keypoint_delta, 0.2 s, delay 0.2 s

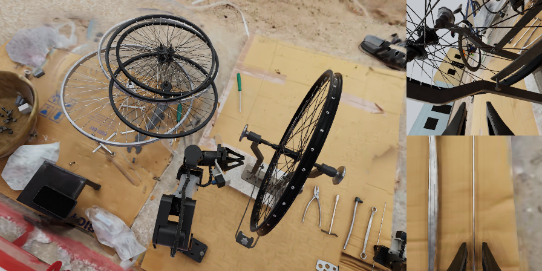R 712 1026 -42, 21 89 40, 88 0 -47, 19. L 137 790 258, 100 -2 -7, 0 94 -35, 26. Camera 1040, 0 91 41, 100 0 0

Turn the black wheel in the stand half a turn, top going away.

R499442500495498505503499500 L503492482500506502499493487
